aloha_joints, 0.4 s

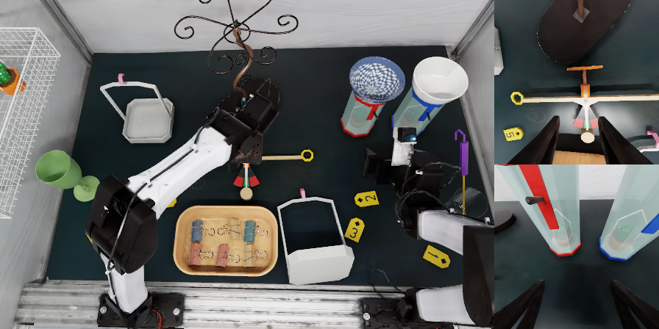R joints -1 91 24 37 -5 -1, 385 -293 64, 86 9 -50, 8 -100 -4, 88. L joints -38 115 94 -55 -16 -32, 375 75 99, 34 7 -94, -5 -99 -9, 50. Camera 9 0 876, 39 7 -92, 2 -100 -7
[-0.661, 2.006, 1.640, -0.964, -0.275, -0.556, 0.57, -0.012, 1.580, 0.417, 0.644, -0.095, -0.011, 1.00]

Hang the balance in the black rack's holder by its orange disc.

[-0.663, 1.999, 1.588, -0.848, -0.243, -0.632, 0.56, -0.012, 1.580, 0.417, 0.644, -0.095, -0.011, 1.00]
